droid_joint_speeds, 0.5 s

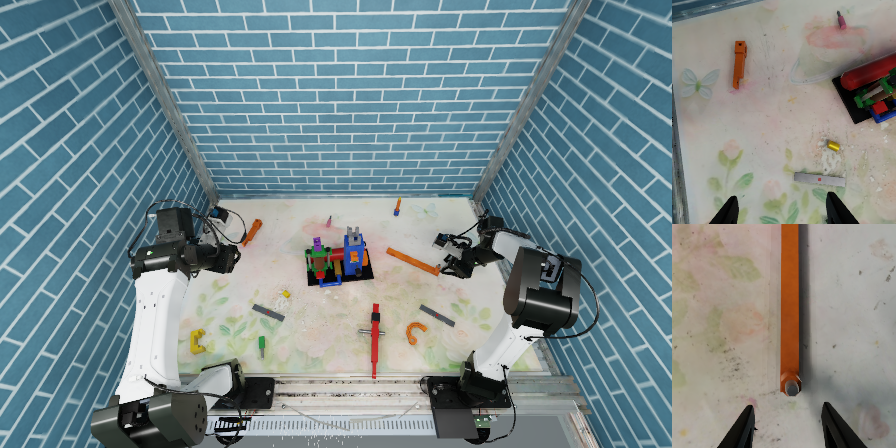R joints -17 103 66 -44 -30 -75, 355 -326 69, 26 43 -87, 86 -51 1, 43. L joints 13 64 70 -62 16 22, 279 321 262, 59 -14 -79, -24 -97 0, 55. Camera -123 35 861, 64 0 -77, 0 -100 -1

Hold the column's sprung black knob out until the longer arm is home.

[0.04, 0.05, -0.05, 0.13, 0.01, 0.05, 0.55, 0.00, 0.00, 0.00, 0.00, 0.00, 0.00, 0.41]
